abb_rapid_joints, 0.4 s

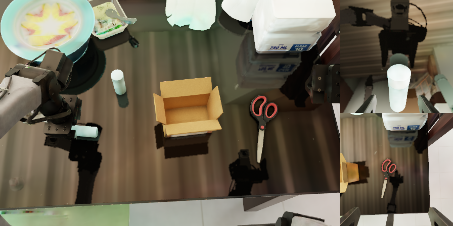R joints -14 77 99 -85 -5 -11, 273 -359 301, 45 -1 -89, -4 -100 0, 91. L joints -16 104 71 -56 9 -99, 304 201 45, -4 -13 -99, 99 -13 -2, 55. Camera -4 -4 858, 38 -5 -92, -6 -100 4
T_ROB_R: MoveAbsJ [-14.0,76.8,98.8,-85.0,-5.0,-10.7], vmax, fine, tool0;
T_ROB_R: g_MoveTo 91.1;
T_ROB_L: MoveAbsJ [-16.3,103.8,70.8,-56.3,8.7,-99.0], vmax, fine, tool0;
T_ROB_L: g_MoveTo 54.5;

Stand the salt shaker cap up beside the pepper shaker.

T_ROB_R: g_MoveTo 92.0;
T_ROB_L: MoveAbsJ [-17.2,105.6,67.9,-50.4,8.6,-99.5], vmax, fine, tool0;
T_ROB_L: g_MoveTo 53.8;
